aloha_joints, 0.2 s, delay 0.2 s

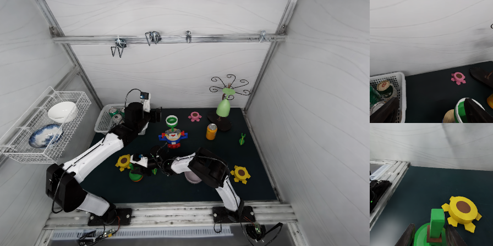R joints 58 120 66 35 -34 -11, 207 207 111, -7 96 -28, 100 7 0, 38. L joints -31 87 76 -5 -16 -3, 441 100 336, 94 -24 -26, -25 -97 -1, 83. Camera -135 -60 882, 65 -1 -76, -2 -100 0
[-0.548, 1.515, 1.333, -0.082, -0.273, -0.060, 0.94, 1.005, 2.099, 1.147, 0.616, -0.596, -0.194, 0.42]

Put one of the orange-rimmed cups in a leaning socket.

[-0.548, 1.515, 1.333, -0.082, -0.273, -0.060, 0.95, 1.010, 2.111, 1.192, 0.598, -0.582, -0.181, 0.43]
